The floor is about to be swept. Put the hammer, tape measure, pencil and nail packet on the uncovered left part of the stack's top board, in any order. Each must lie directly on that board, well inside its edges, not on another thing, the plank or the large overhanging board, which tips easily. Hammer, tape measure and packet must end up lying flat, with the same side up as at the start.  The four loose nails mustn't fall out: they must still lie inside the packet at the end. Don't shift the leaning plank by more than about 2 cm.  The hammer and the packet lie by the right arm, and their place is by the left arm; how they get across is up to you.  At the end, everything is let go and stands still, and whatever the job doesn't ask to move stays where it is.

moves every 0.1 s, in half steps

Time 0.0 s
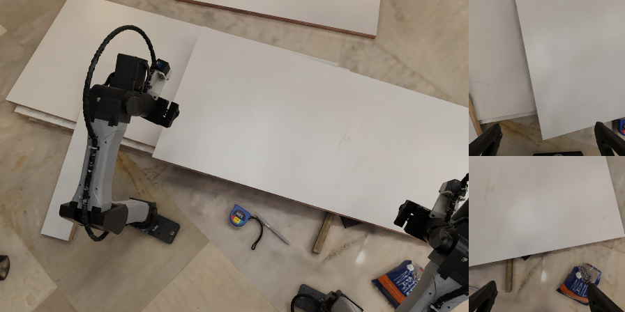C571 R611702280524587543589498454093 L452703357523588542588499453093

L516504493500508500460
L531508486498518501460
L559516475498532501465
L575522466496542502484
L598528455496554502492
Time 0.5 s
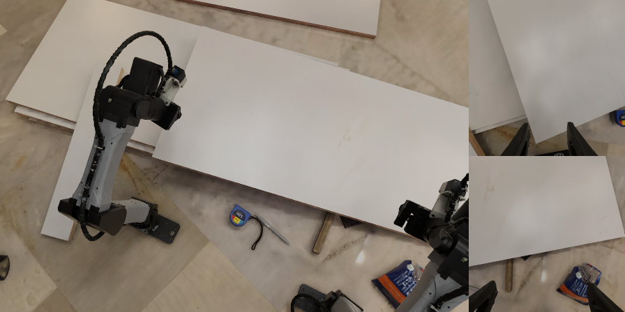C571 R611702280524587543589498454093 L461706353528589536580500439039

L612530447498564501500
L623534437498572501500
L627536431496576502500
L628538424497578503500
L626540419495578504500
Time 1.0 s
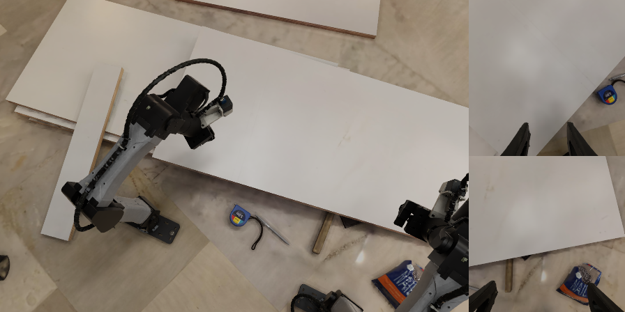C571 R611702280524587543589498454093 L485712339538591518542501409039

L619540409497580503500
L613538400497580503500
L605536388497580503500
L600536377497580503500
L591532366498580501500
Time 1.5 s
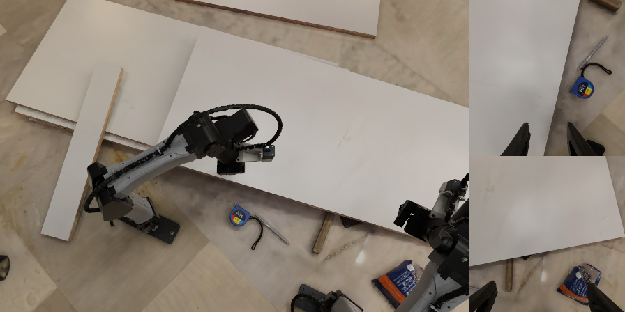C571 R611702280524587543589498454093 L507722317536593497489500401039

L585526358498578501500
L578534359499574498500
L575546365499570498500
L567572386497560499500
L561592402497552499500
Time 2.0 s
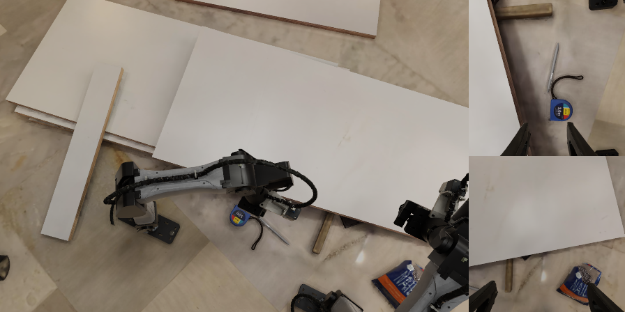C571 R611702280524587543589498454093 L521732290529594483446501416039

L551612428496538500500
L545622444497528499500
L539614465497518497500
L536604477496512495500
L531580486495508494500
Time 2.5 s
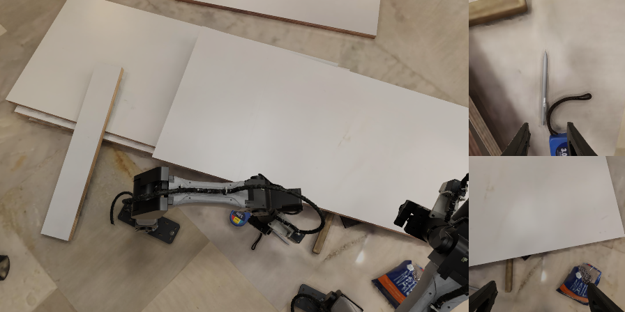C571 R611702280524587543589498454093 L527755283523595480435500424039

L525562488495506494500
L517534488495504494500
L510518489494504496500
L503510488495504498500
L499508487494504501500
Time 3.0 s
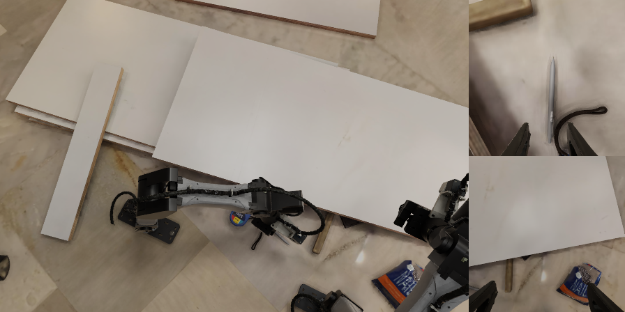C571 R611702280524587543589498454093 L531760283527594480434503425039

L494510487495504502500
L492510488495504504500
L491510489495504504500
L491510489494504505500
L491510489494504505500
L491510489494504505500
L491510489494504505500
L490510487494504505500
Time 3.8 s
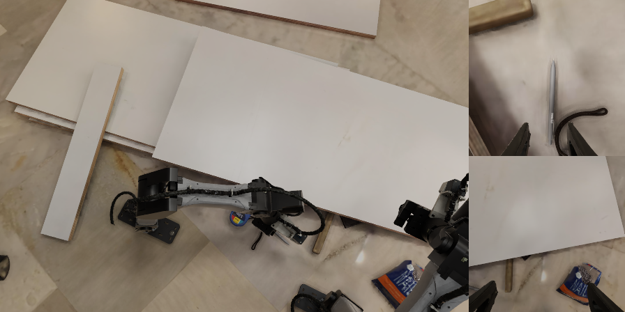C571 R611702280524587543589498454093 L531760283528594479434502425038

L491510489495504504500
L492510493498502505500
L493510494
L493508494
L493506494
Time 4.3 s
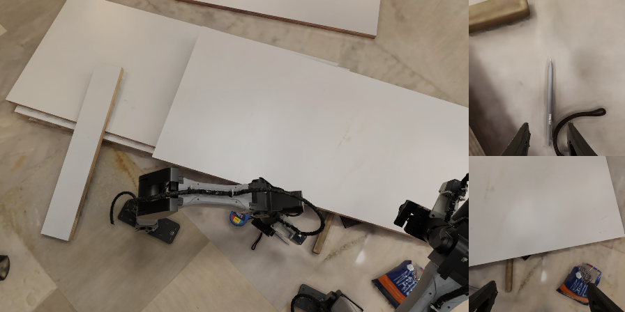C571 R611702280524587543589498454093 L531760282527594478434501425038

L493506494
L493506494
L493506494
L493506494
L494506496
L494506496
L495506498
L495504498
L495504498
L497504497
L497504497
L495504498
L497502497
L497502497
L495502498
L497502497
L496502500
L500520496
L505540491
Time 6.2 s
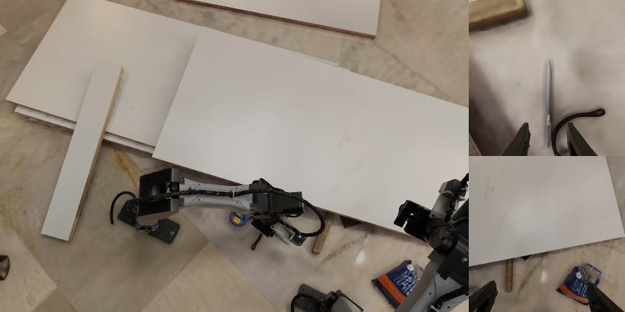C571 R611702280524587543589498454093 L530761282526594478433501426038

L509560487
L515568484498502501500
L520554486
L524540489499500494500
L523526492499498492500
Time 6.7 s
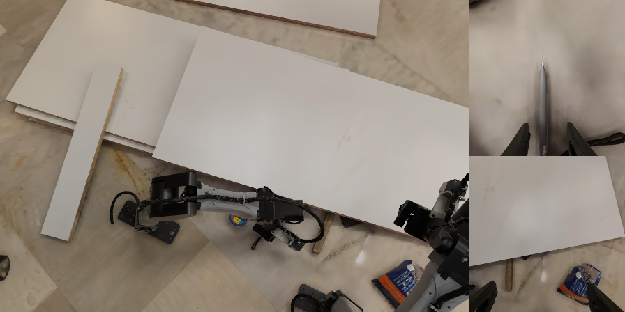C571 R611702280524587543589498454093 L531774279523595477431499427038

L518524492499498494500
L514516496
L510510498
L506504499499496498462
L504504500499496498462
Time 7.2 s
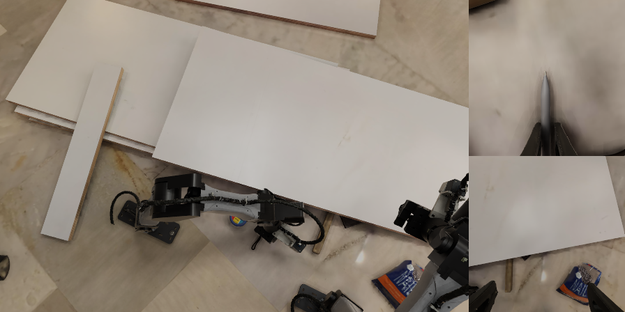C571 R611702280524587543589498454093 L533776278525594477431500427012

L504504498500496500485
L502504499498496501493
L502504499498498501493
L502504499500498500493
L502504499
L502504499
L502504499
L502504499
L502504499
L500504500
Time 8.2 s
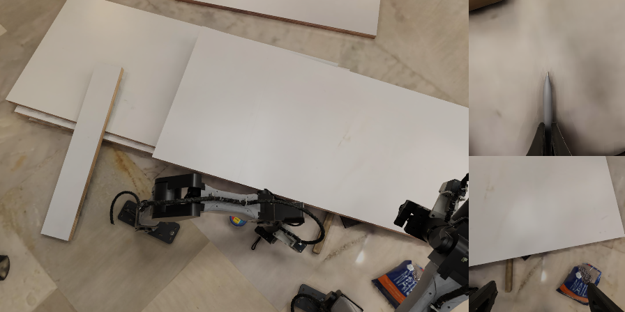C571 R611702280524587543589498454093 L533776278525594477432500427008

L500504500
L500504500
L500504500
L500504500
L499504503
L499504503
L499504503
L499482503
L498462501
L499424503
L503386501
L505342502
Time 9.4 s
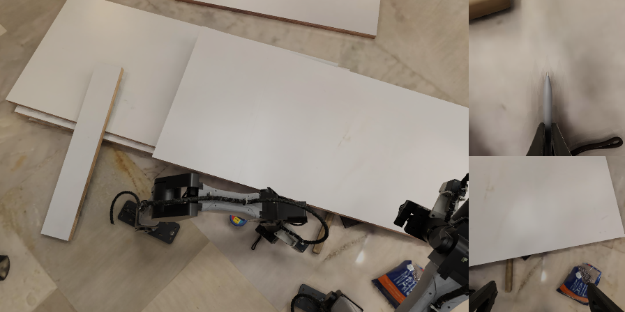C571 R611702280524587543589498454093 L533772278522595477432498427008

L500314504499498494493
L481306517499492498493
L463314530499488503493
L433336561501474506493
L414352592500464509493
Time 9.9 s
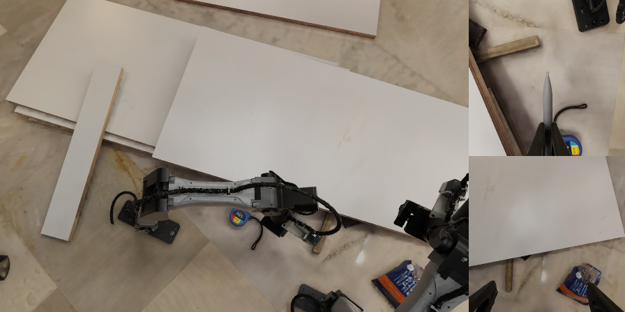C571 R611702280524587543589498454093 L534737281529593478436501423008

L393382628500450509493
L387402644500442504493
L380434651502436504493
L378456652502434504493
L380472651502434505493
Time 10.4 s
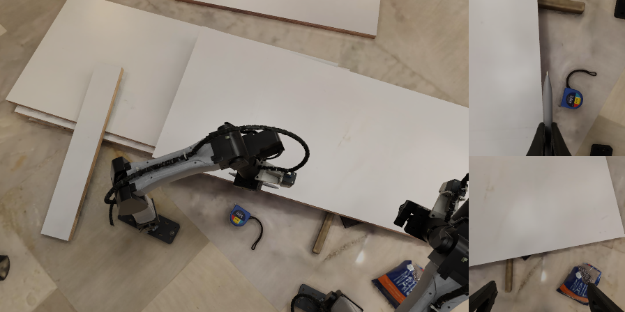C571 R611702280524587543589498454093 L517723308533593487467499406008

L382476651503434503493
L379476645503436501493
L374476639504436500493
L371476631504438500493
L368478626504438500493
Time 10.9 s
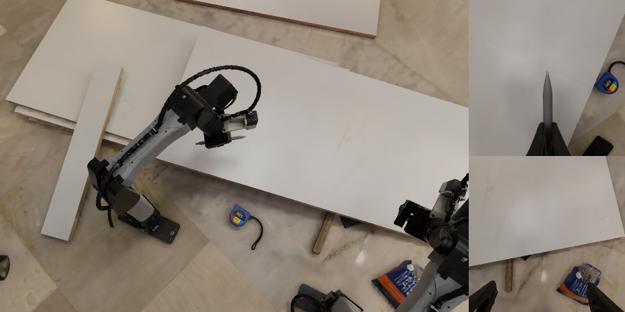C571 R611702280524587543589498454093 L493721343534594504518498402008

L363480619504440500493
L360480617505440502493
L360480612505442502493
L360480612505442502493
L356486609505442502493
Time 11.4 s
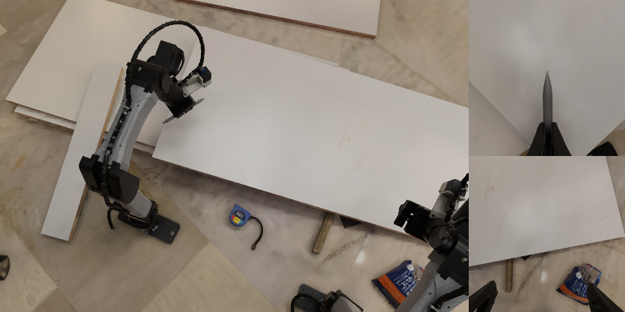C571 R611702280524587543589498454093 L468721365529594517555498417008

L350490606503442503493
L349490604503442503493
L349488604503440503493
L352494600503440503493
L352502596503440503493
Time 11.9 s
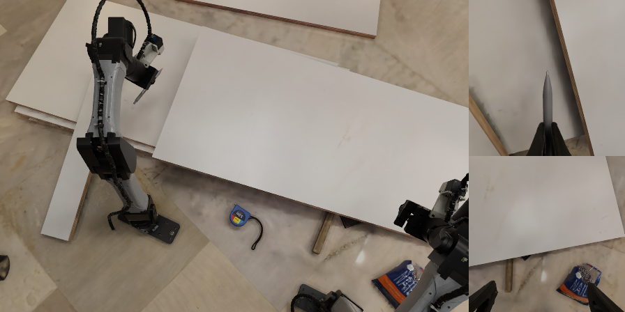C571 R611702280524587543589498454093 L436722391519594528586498449008

L376536585502450504493
L397566578502458505493
L436596562502472505493
L459614554506484504493
L471610548509490505493
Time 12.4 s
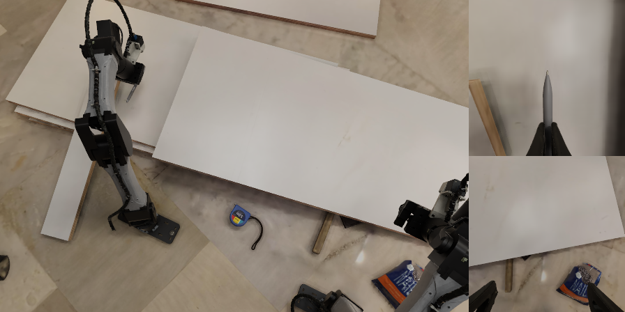C571 R611702280524587543589498454093 L423742402513595527594496467008

L473596552511492506493
L473566547516494506493
L475548538516494506493
L477534526513494505493
L477528522511496506493
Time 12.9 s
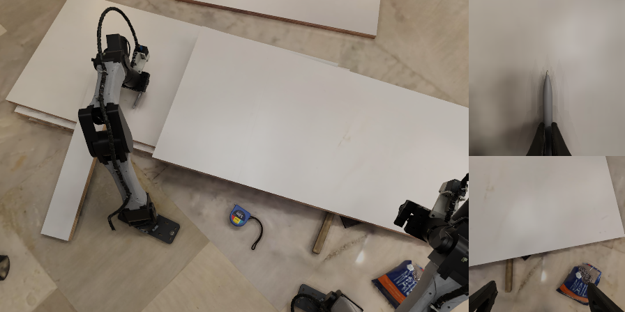C571 R611702280524587543589498454093 L422757406513595529595497467008

L480516518509496505493
L479506512506496504493
L481502506502496505493
L481502502502496504493
L480502500500496504493
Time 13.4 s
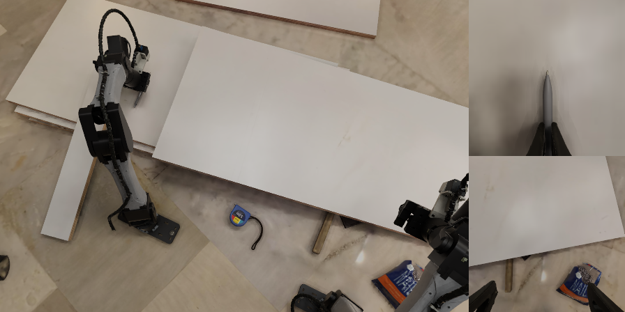C571 R611702280524587543589498454093 L422759408512594532595499467008

L480502500500496504493
L480502500500496504493
L480502500500496504493
L480502500500496504493
L480502500500496504493
L480502500500496504493
L480502500
L484502499
L488502499
L495502498
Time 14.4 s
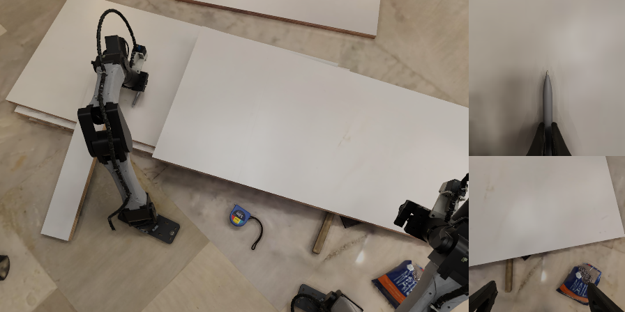C571 R611702280524587543589498454093 L420759408511594533595500469008

hold
hold
L499502498498500501520
L499502498498500501520
L499502498498500501515
hold
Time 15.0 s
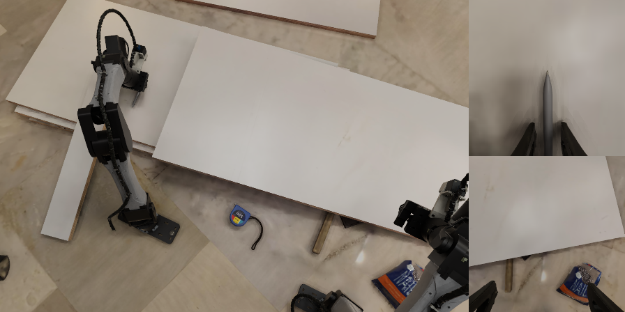C571 R611702280524587543589498454093 L420759408511594533595500469027

hold
hold
R506506493498502501460 L498480495
R511514486495506502460 L498460490
R521524473491510504460 L497420484
R526534466490512507478 L500384485
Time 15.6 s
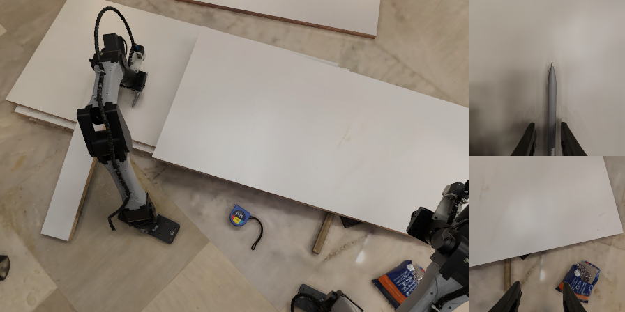C571 R613704278525588541587498450039 L418756407509595530596501470027

R531544457486516508488 L507342477505502498500
R533550452484516509500 L512316464505502498500
R539556445482518513500 L547316430507506497500
R545562440480520514500 L580328400508508494500
R551568433479522516500 L625378373507510492540
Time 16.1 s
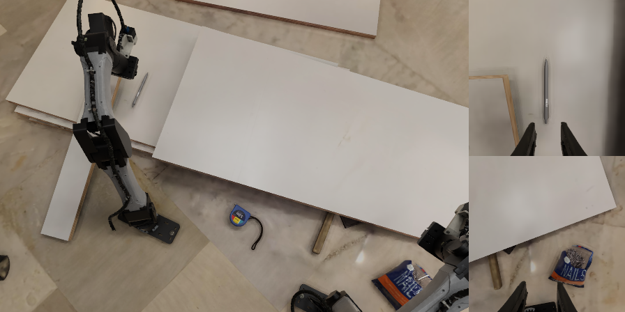C571 R621712268524592530579499439033 L419731403508594534596502471027

R551572428478524519500 L656418370509512491540
R555572427480524518500 L669458370511510491540
R555572427480524518500 L661470385516506491527
R555572429480524520500 L651468398522502490517
R557572428480524520500 L648462404525500488500
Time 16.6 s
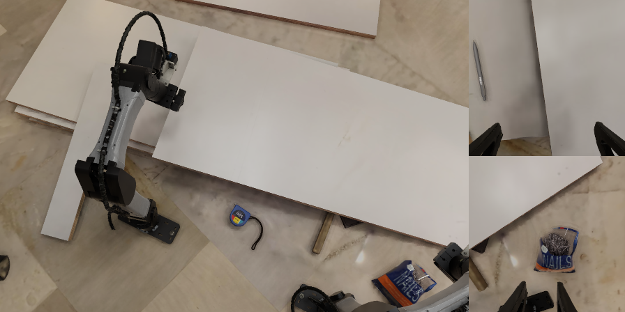C571 R634728252514598511564500423033 L454724373514593534591502458093

R554574429482522519500 L644462401526500486500
R548576432485522520500 L638464398526498484500
R538578443486518517500 L631468392525496482500
R533580452490514516500 L628470389525494482500
R519578465492510512500 L620472382524494480500
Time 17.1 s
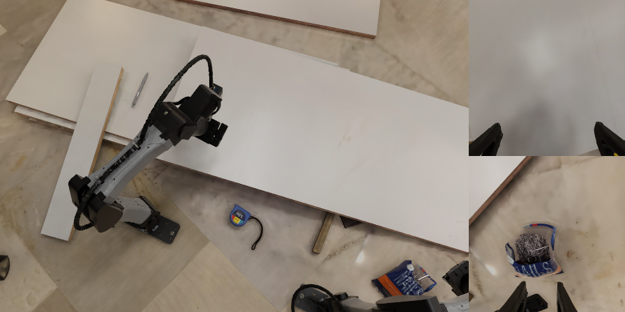C571 R643741241504600502552499415033 L481722351520589541586504450093

R514574474493506510500 L609474378523494478500
R506566484496504506500 L584478365523492478500
R505558491 L562482355524492476500
R502548495 L525488348521492475500
R500540496 L493494345521492473500
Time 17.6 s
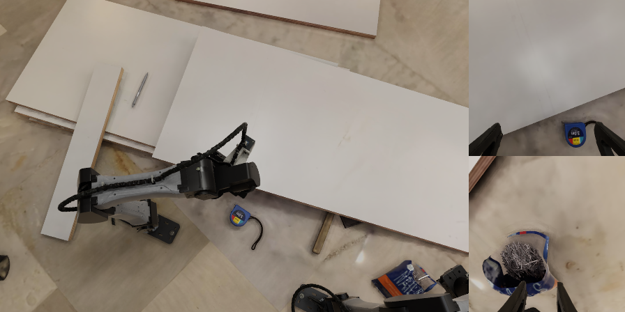C571 R645754238501600500549500413033 L502724315530582549580506441093

R498526496 L461504353519490474500
R496518495 L442512359517490475500
R494510496 L442540383514488478500
R490510493 L449562402512486479500
R489510494496500506500 L467594436510484482500
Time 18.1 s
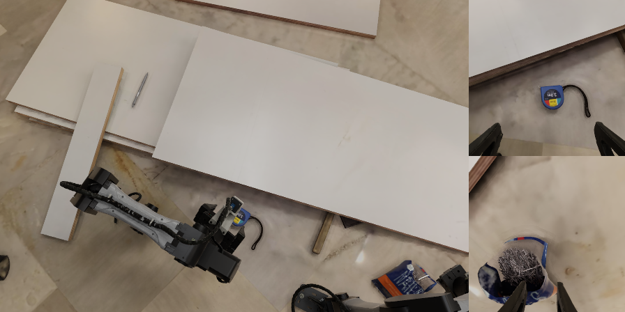C571 R646756238503600501549499413033 L494735285539574554577506437093

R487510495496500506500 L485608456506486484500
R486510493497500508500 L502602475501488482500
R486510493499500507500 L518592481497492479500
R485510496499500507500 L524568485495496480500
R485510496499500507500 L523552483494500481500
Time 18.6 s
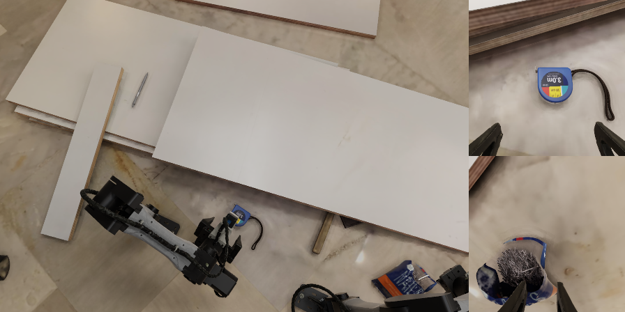C571 R646756238503600500549499413033 L493757282536571560581508442093

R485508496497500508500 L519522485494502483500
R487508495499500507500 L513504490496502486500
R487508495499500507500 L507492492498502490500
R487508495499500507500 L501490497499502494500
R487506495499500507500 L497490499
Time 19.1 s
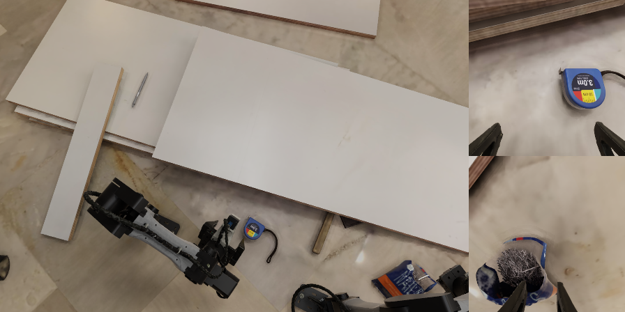C571 R646756238503600500549499413033 L496761280540571558582501442093

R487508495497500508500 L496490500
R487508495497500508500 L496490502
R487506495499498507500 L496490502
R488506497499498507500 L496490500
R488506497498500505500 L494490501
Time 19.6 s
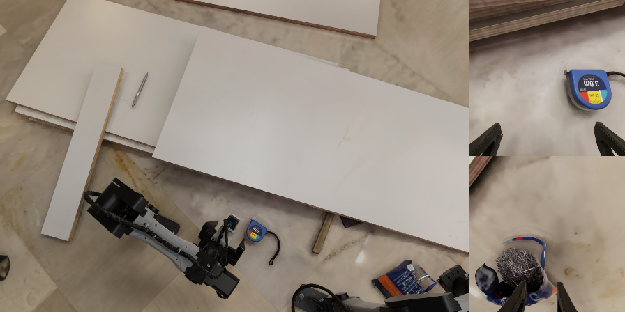C571 R646756238503600500549499413033 L496761280540571557582501442093

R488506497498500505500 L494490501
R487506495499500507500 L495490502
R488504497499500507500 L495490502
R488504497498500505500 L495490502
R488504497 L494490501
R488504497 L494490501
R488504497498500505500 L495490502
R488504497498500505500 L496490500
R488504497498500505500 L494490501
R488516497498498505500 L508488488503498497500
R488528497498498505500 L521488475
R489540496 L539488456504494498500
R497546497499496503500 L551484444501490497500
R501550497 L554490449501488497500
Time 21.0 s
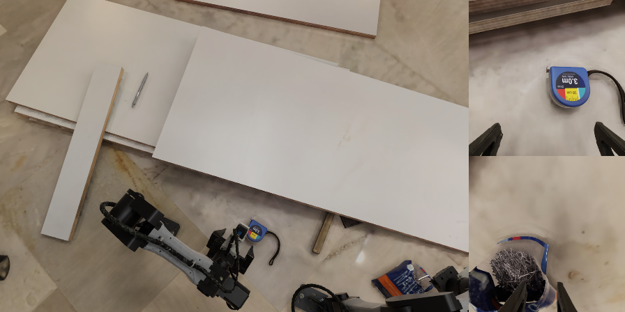C571 R644761237500600499549499413033 L502761274539571559583501445093

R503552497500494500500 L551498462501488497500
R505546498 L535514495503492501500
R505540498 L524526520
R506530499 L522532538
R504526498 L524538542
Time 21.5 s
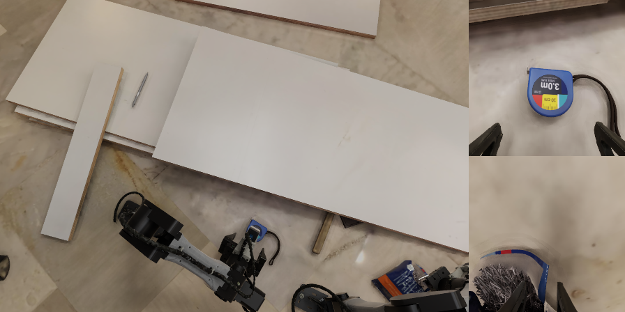C571 R644770237500600499551499414033 L510766273535571561587500450093

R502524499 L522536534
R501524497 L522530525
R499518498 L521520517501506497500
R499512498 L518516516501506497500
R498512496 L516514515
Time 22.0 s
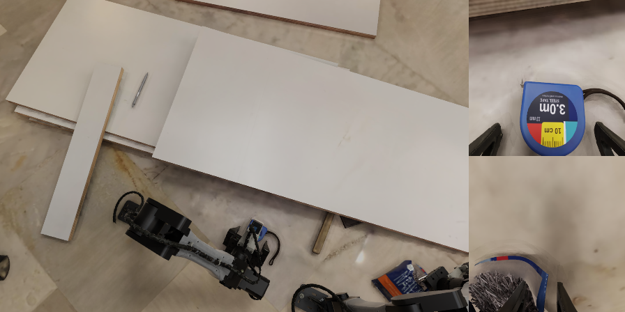C571 R644772237501600500551499414033 L513772278535571561587500450093

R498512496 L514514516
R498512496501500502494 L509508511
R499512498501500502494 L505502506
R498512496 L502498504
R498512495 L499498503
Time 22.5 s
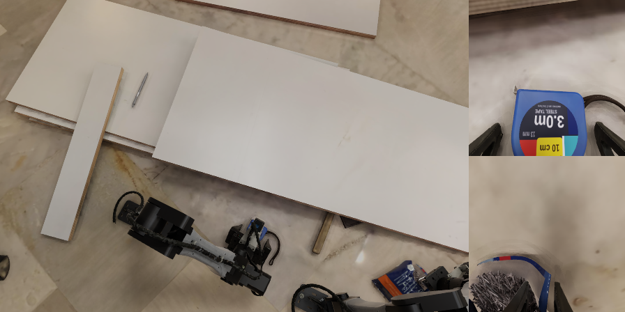C571 R644772237501600500551500414027 L515774279537571560586499449093

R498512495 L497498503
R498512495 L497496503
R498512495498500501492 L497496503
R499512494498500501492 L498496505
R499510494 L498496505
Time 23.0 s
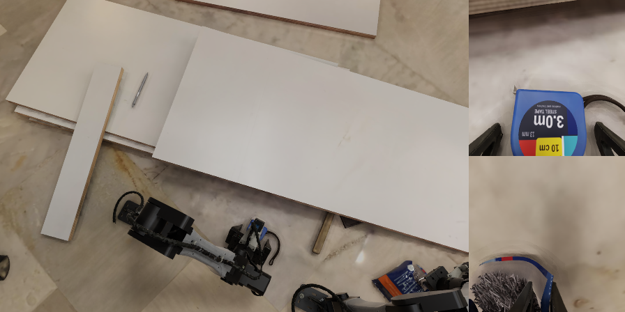C571 R644773237501600501551500414020 L515774279537571560586499449093

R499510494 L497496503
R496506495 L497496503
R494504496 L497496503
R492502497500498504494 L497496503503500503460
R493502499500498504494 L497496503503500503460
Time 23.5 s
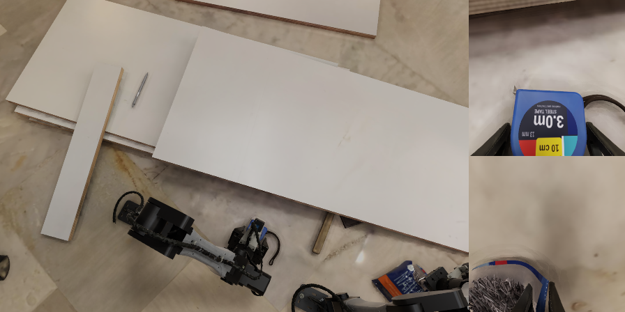C571 R645773237502600500551499414017 L515774279537571560586499449074

R493502499 L497496503503500503460
R493502499 L497496503503500501460
R493502499 L497496503503500501460
R493502499 L499496503503500501460
R495502498499500503495 L497498503
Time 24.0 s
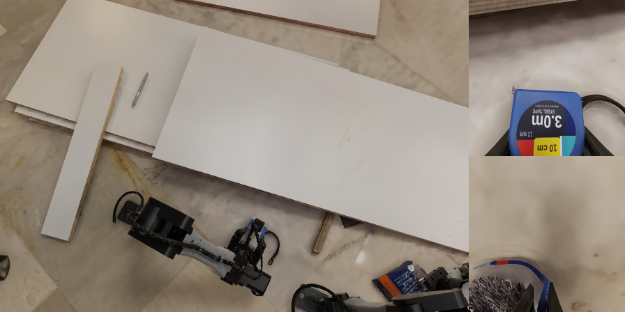C571 R645773237502600500551499414014 L515774279537571560586499449057

R496502500499500503495 L497498503
R496502500499500503495 L499496503
R497502499499500503504 L497498503
R496502500 L497498503
R496502500499500503490 L499498503
R496502500 L497498503
